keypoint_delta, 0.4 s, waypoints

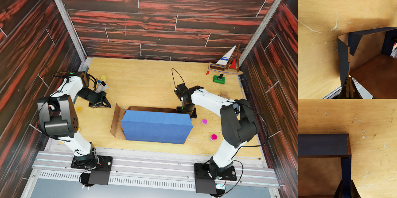R 206 827 401, 2 100 -5, 100 -2 -7, 9. L -209 755 449, 62 79 -2, 78 -62 -6, 0. Camera 883, 1 84 55, 100 -1 0

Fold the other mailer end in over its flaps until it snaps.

R502514500507500486491500488 L478525498523475489527479488
